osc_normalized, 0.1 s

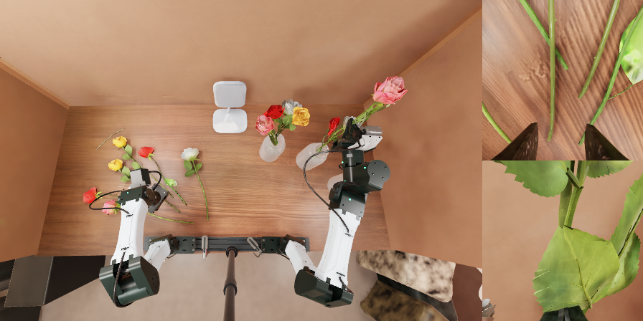R 416 -364 441, 100 -5 2, -5 -100 3, 2. L 195 302 90, 3 1 -100, 85 -53 2, 34. Camera 149 -7 998, 24 -4 -97, 1 -100 4

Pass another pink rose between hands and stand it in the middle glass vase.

[0.000, 0.000, -0.100, -0.008, 0.014, 0.000, 1.00, 0.000, 0.002, -0.067, 0.001, -0.002, 0.007, 0.25]
